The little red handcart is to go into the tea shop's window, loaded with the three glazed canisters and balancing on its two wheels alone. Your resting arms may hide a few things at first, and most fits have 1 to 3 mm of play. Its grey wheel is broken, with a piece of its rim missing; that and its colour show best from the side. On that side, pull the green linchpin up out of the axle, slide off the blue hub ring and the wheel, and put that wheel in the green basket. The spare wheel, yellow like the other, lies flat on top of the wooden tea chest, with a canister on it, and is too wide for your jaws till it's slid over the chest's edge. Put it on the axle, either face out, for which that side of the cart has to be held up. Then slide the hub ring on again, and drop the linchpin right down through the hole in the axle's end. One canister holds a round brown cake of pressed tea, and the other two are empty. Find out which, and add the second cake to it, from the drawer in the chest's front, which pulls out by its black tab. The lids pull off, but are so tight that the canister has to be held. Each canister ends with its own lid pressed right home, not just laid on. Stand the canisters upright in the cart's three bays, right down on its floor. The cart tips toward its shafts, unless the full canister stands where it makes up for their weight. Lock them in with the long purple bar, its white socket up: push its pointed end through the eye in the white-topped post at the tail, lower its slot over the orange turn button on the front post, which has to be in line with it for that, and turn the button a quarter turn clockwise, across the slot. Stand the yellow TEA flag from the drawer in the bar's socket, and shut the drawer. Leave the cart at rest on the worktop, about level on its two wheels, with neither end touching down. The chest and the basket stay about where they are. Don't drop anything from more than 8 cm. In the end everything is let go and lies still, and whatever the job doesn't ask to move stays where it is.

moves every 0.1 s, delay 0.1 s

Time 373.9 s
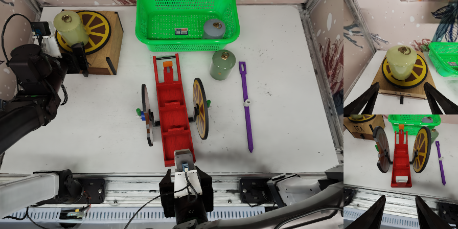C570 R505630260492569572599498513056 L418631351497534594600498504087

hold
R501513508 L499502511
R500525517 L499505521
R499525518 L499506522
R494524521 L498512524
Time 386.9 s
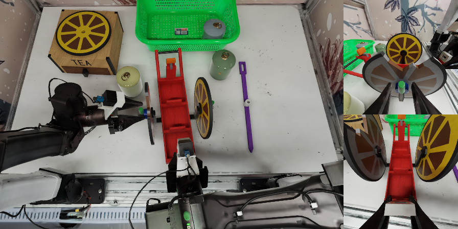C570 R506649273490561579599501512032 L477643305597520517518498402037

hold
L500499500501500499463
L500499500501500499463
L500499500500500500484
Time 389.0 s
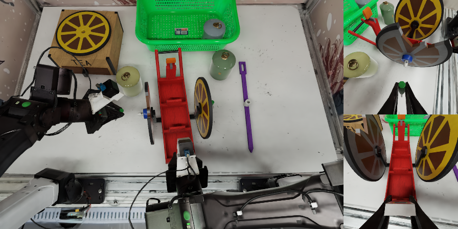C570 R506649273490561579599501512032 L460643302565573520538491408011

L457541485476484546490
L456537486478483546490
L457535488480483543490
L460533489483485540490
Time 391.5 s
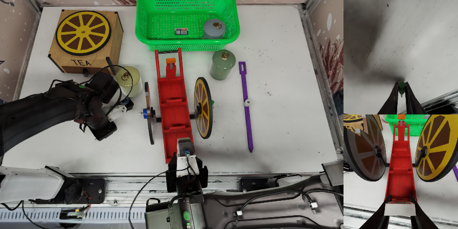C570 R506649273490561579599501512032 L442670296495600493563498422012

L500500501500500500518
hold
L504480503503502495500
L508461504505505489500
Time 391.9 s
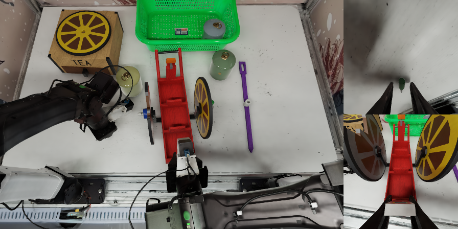C570 R506649273490561579599501512032 L442670296495600493563498422031

L518453508511511477517
L528453511516516465517
L533463509517520459509
L538471506518524456500
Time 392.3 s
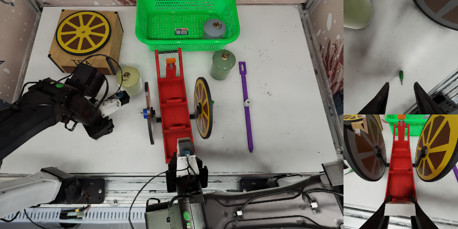C570 R506649273490561579599501512032 L445658298515599504557495418047

L542473507519526454500
L546468511523527451500
L547462514526527450500
L546459514528526449500
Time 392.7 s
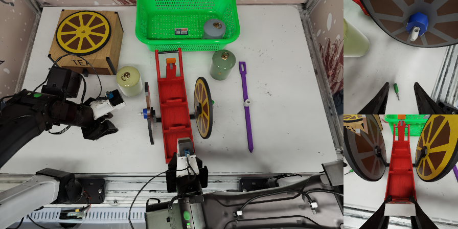C570 R506649273490561579599501512032 L452655299549587508541485410047

L546463513526523456500
L545470512523520462500
L543479511519514473500
L541486511515509481500
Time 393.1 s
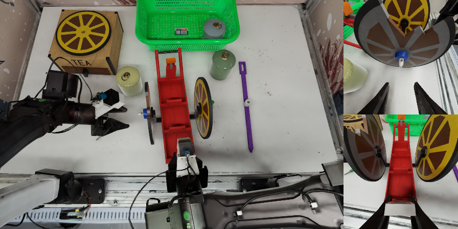C570 R506649273490561579599501512032 L465650302582557509518489402047

L538491511512505488500
L535493513509502491500
L523492513508500493500
L512490513507499494500
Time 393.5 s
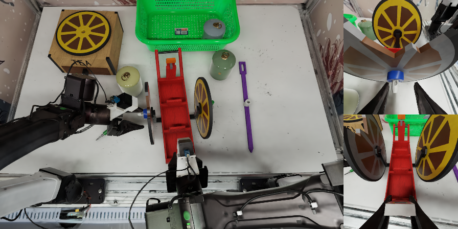C570 R506649273490561579599501512032 L476652302587549505510493401047

L506488511507499494500
L505489508507500495500
L504491505505501496500
L503493503505501497500
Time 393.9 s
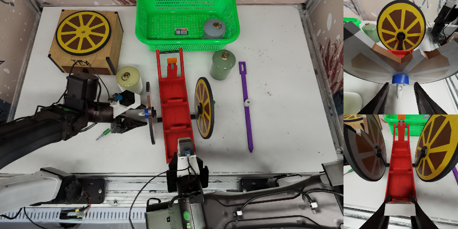C570 R506649273491561579599500511032 L478651305588547509512496401047

L503494502504501497500
L502495500503501498500
L502496499
L501497499
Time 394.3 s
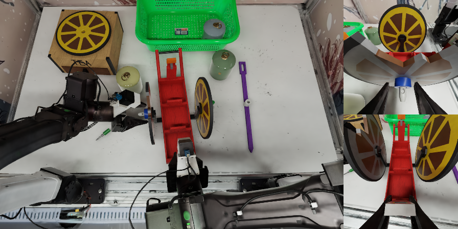C570 R506649273490561579599500512032 L478650306589545510512499401047

L501497499
L500498499
hold
hold
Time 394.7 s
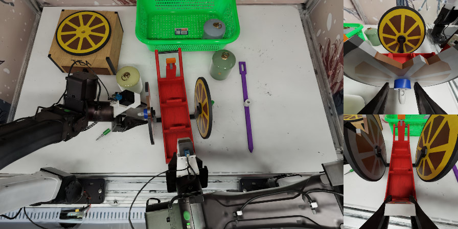C570 R506649273490561579599501512032 L478650305589544510511499401047

L500499500500500500460
L500499500500500500460
L500500500500500500471
L500500500500500500471
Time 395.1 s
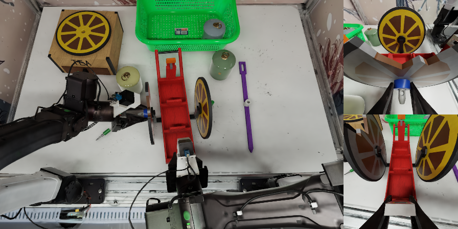C570 R506649273490561579599501512032 L478650305589544510511499401030

L500500500500500500471
L489500498
L478499497
L469500495
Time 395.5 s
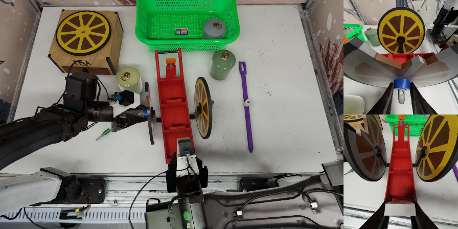C570 R506649273490560579599501512032 L477649305589544510511499401030

L466500493
L463508500500500500490
L459513508500497500490
L461523518499494500490
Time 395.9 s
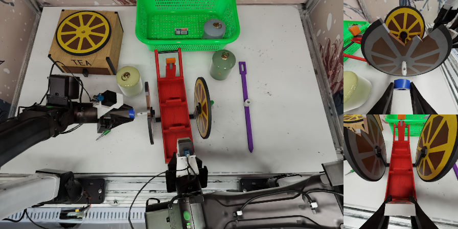C570 R505649273490560579599501512032 L466650306589544513516499401030

L464531524498491499490
L471530525499492499490
L475526527502492499490
L483521524505495499490
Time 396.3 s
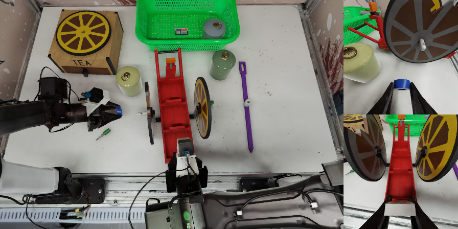C570 R505649273490560579599501512032 L454660311587545520527492404030

L489520519505497499490
L494520513504499500490
L496521509504499500490
L497515506503499500490
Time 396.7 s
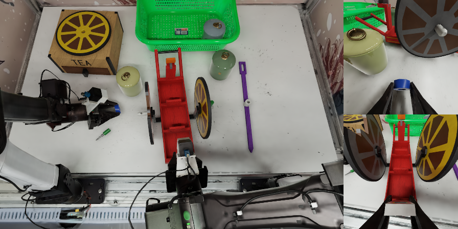C570 R506649273490560579599501512032 L451667315586545524530494405030

L497510503
L498505501
L498505499
L498505498
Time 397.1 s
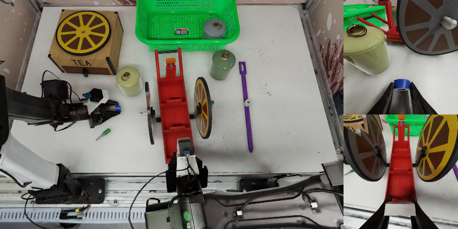C570 R506649273490560579599501512032 L451669317586544526530499405030

L498505497497499499490
L499505497497500499490
L500503497
L501502498
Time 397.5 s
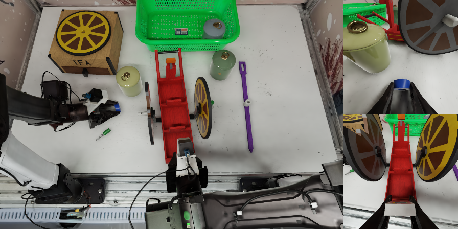C570 R506649273490560579599501512032 L450670317586544526531497405030

L500500499
hold
hold
hold
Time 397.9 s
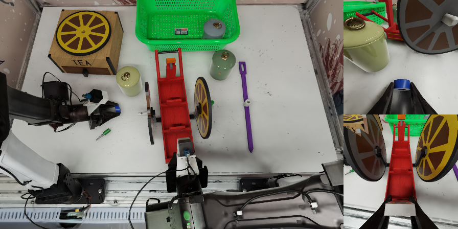C570 R506649273490560579599501512032 L451670316586544526530496405030

hold
hold
L500499502
L500499502
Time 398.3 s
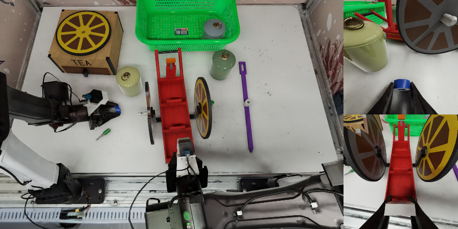C570 R506649273490560579599501512032 L451670316586544525530496405030

hold
hold
L500499501501500500517
L500500501500499500517
L500500501500499500516
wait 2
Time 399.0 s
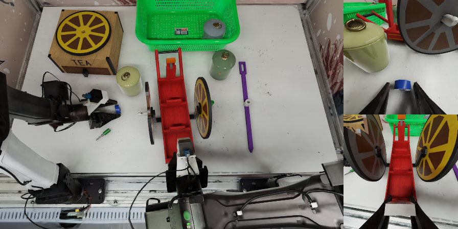C570 R506649273490560579599501512032 L450670317586544526530497405045

hold
hold
L494487495
L487474492498500500500
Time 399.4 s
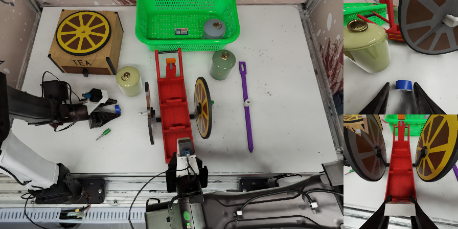C570 R506649273490560579599501512032 L450670317586543526531497405046

L491454492490498504494
L498440493484497507494
L513434490471494511500
L522439484458489514500
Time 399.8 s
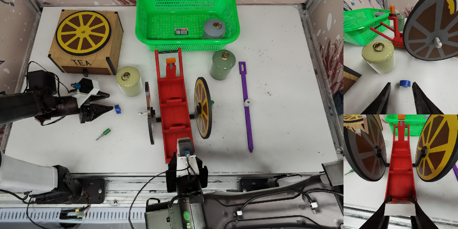C570 R506649273490560579599501512032 L448655318584547527534495406041

L526446483450482517500
L523451483447475520500
L518461486450466524500
L514467488455461528500
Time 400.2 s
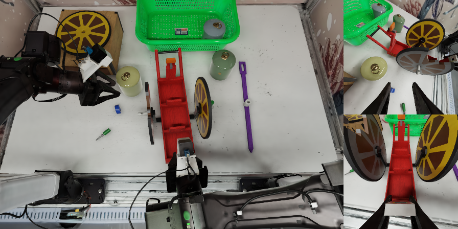C570 R506649273490560579599501512032 L459633318574565514544468416041

L509477492461456532500
L505483497465453534500
L502488501470451536500
L500489502474451538500
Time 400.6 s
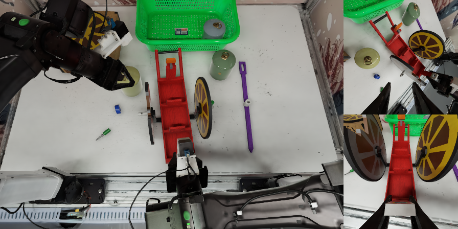C570 R506649273490560579599501512032 L469620316551586508576460449041

L507500500481451537500
L513511497488452537500
L508526494493460532500
L501532498498468526500
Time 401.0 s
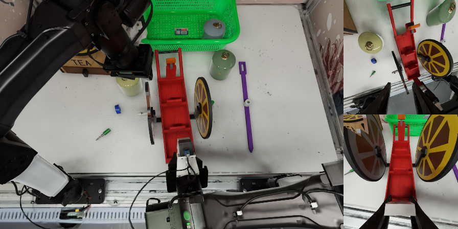C570 R506649273490560579599501512032 L480619316520598503597480489041

L490535504502478519500
L485536509504485513500
L487537509504492509500
L491534511505496506500
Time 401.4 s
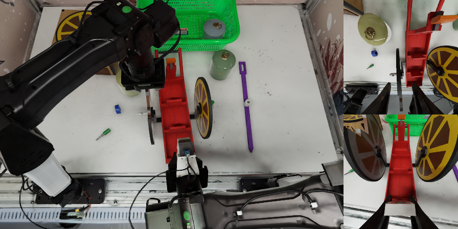C570 R506649273490561579599501512032 L481631314503600500600497509041

L495519512507498504500
L495507512507499503500
L495499511507499503500
L493498508505499504500
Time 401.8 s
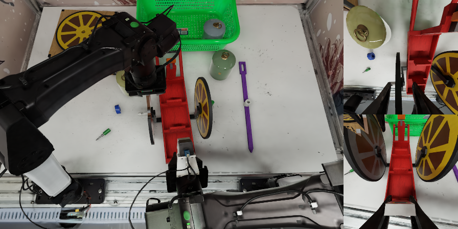C570 R506649273490561579599501512032 L482638315503600502599497511041

L491498506504499505500
L490498505504499506500
L491498504503499505500
L493498502502500504500
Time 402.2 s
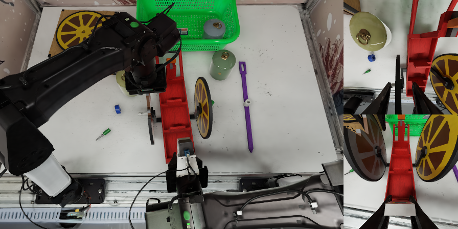C570 R506649273490561579599501512032 L481638316502600504599498511041

L495499500
L497499499
L499499499
hold
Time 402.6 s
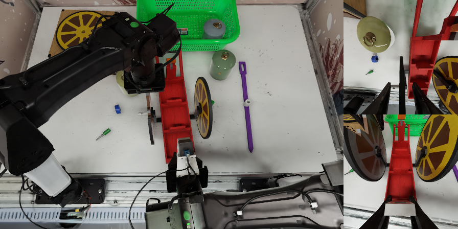C570 R506649273490561579599501512032 L480638317499600506599501511041

hold
hold
hold
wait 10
L501499500500500499460
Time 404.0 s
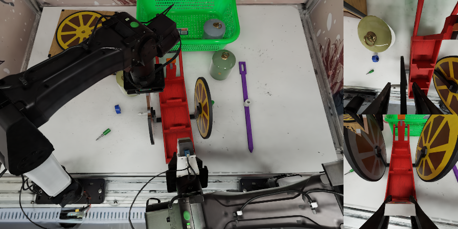C570 R506649273490561579599501512032 L480638316498600506599501511041

L501499500500500499460
L501499500501500499481
L500499501501500499494
L500499501501500500494
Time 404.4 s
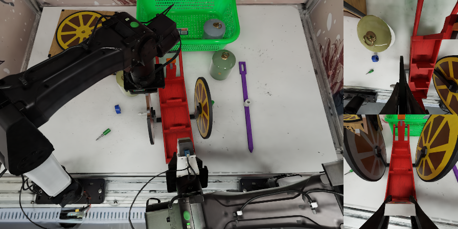C570 R506649273490561579599501512032 L480638316499600506599501511008

L500499500501500500494
L490499499
L480499498
L471500497
L466500496
L468499496
L469497495
